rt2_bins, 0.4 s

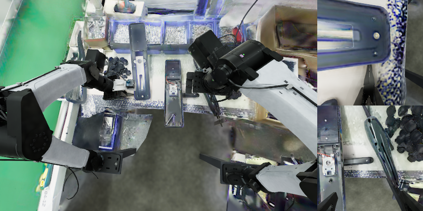R 303 -97 153, 20 -1 -98, 0 -100 1, 94. L 305 231 16, 1 -43 -90, -100 -5 1, 16. Camera 106 28 639, 24 6 -97, 8 -100 -4

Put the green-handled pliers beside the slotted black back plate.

0 127 128 128 128 129 128 1 132 122 167 127 127 150 255
